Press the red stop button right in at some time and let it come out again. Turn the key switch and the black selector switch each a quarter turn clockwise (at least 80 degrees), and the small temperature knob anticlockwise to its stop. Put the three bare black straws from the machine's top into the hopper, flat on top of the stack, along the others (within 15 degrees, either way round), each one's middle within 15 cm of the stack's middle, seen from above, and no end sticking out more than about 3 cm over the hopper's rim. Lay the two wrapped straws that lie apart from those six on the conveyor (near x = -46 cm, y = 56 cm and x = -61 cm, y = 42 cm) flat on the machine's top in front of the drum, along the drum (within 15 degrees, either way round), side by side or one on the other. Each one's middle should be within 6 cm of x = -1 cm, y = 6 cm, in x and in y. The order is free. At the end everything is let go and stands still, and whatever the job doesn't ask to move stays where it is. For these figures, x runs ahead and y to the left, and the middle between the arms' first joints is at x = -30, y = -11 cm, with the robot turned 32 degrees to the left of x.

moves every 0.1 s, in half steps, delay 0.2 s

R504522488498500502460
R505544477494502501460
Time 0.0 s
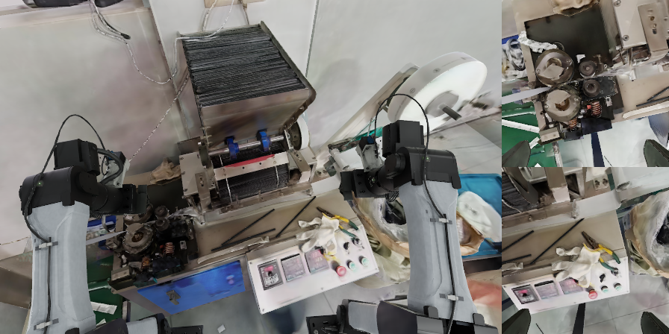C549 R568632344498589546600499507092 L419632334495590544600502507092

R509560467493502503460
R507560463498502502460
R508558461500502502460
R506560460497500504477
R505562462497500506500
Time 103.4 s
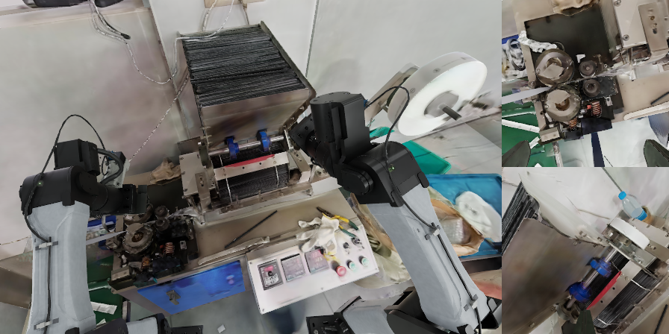C549 R528593358490546588568568472000 L419632334495590544600502507092

R494574489471516516500
R489578490471516516500
R485582492472516514500
R483586491470514514500
R481586491467514515500
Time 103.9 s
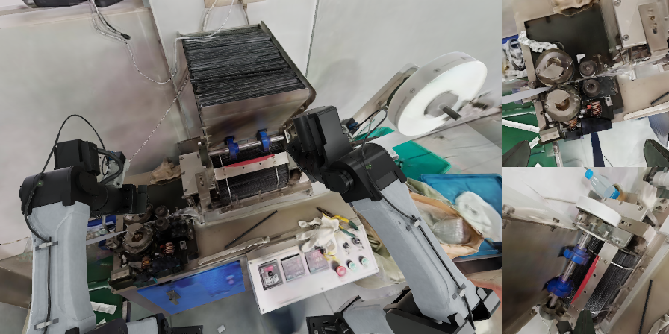C549 R528608357495560580560565454000 L419632334495590544600502507092

R481582489467512515500
R481584491467514515500
R483588489467514515500
R485584490468514514500
R486586488468514514500
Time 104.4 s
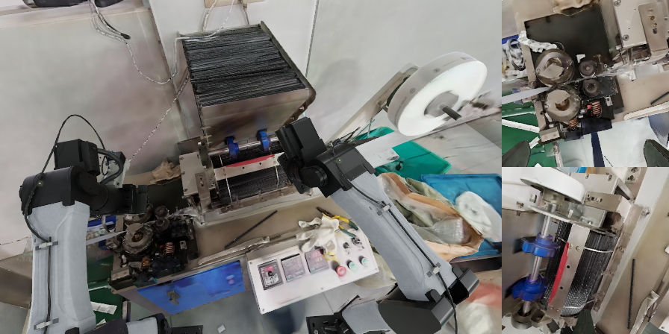C549 R524627356497577564552556435000 L419632334495590544600502507092

R487586490468516514500
R487584490468516514500
R487584492470516514500
R485586492470514514500
R482588495472514514500
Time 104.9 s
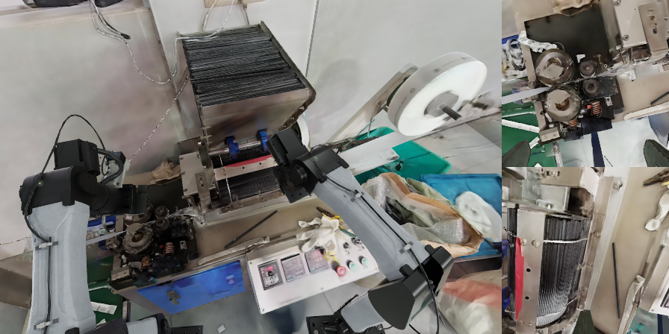C549 R522644356498589546543543420000 L419632334495590544600502507092

R486564496478512511500
R486564496484510512500
R486568500488510512500
R486582500486510510500
R490568497487508508500
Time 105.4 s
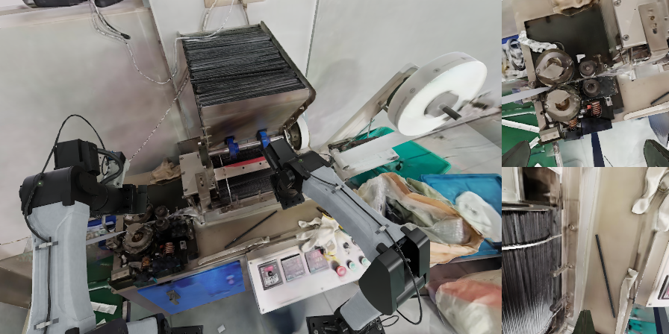C549 R519659356495593535536535413000 L419632334495590544600502507092

R490568499491506507500
R487570504497506508500
R487582508499506508500
R492568499495506505500
R492566501499504504500
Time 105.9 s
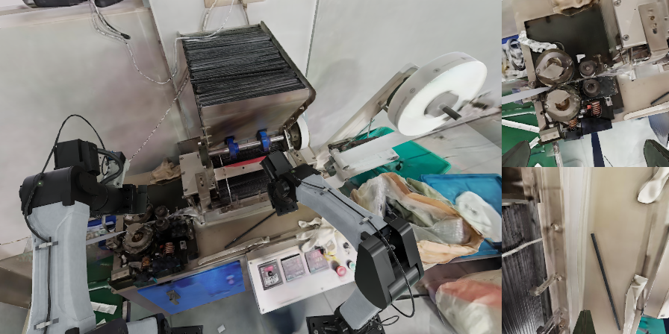C549 R516675359491594534531535412000 L419632334495590544600502507092

R489568508507504505500
R486582510509502505500
R496568499
R497560504502502498500
R492550515506504501500
